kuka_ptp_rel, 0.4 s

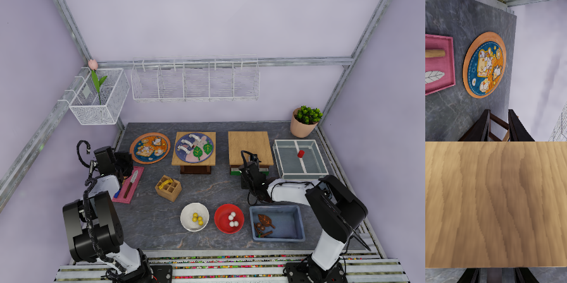R joints 36 102 50 1 27 28, 379 -120 47, 71 -4 -70, -3 -100 2, 36. L joints 21 92 51 6 18 -79, 433 415 141, 84 0 -55, 55 1 84, 22. Camera -113 52 887, 64 0 -77, -2 -100 -1

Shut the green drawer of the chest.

R: PTP_REL {A1 -0.73, A2 1.00, A3 1.18, A4 0.17, A5 -0.57, A6 -0.68}
R: GRIP(36.0)
L: GRIP(22.4)
